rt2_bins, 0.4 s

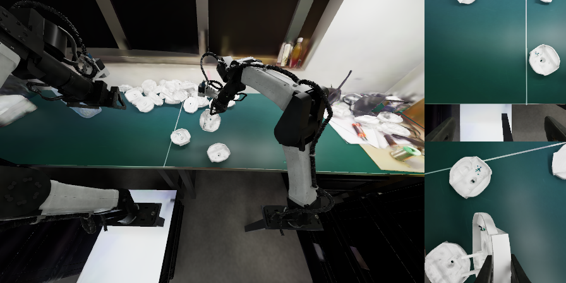R 415 2 181, 14 50 -86, 97 -23 2, 19. L 281 357 302, 45 1 -89, 0 -100 -1, 91. Camera -71 -4 557, 62 1 -78, 2 -100 0

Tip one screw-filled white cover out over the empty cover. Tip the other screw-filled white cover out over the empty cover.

0 128 128 129 128 128 128 213 128 128 128 128 128 128 7
